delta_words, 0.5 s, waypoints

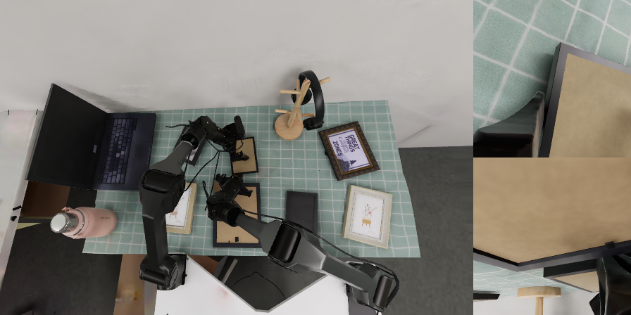R -68 877 169, 29 77 57, -89 -1 46, 0. L -57 860 287, 57 82 -7, 24 -24 -94, 98. Camera 893, -9 96 27, 100 9 0

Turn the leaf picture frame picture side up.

R right 11 down 5 away 5 tipright 1 L right 1 up 22 near 15 cw 3 tipleft 6 close 8
